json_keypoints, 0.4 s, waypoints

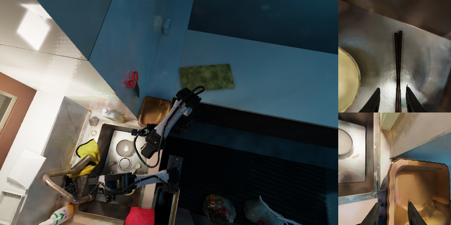R 208 -27 151, 49 -39 -78, 2 -89 46, 38. L 402 391 -155, -5 41 -91, 94 32 9, 35. Camera 55 106 1088, 6 -26 -96, -98 -21 0
{"right": {"points": [148.9, 19.7, 244.7, 207.4, -1.6, 138.2, 208.4, -53.1, 164.8]}, "left": {"points": [408.2, 342.7, -45.1, 427.3, 400.1, -152.2, 376.0, 382.6, -157.0]}}

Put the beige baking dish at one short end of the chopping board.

{"right": {"points": [148.5, 19.5, 244.5, 207.6, -2.4, 138.6, 208.0, -52.7, 164.2]}, "left": {"points": [415.2, 354.3, -56.1, 434.6, 414.0, -161.9, 383.3, 396.3, -167.2]}}
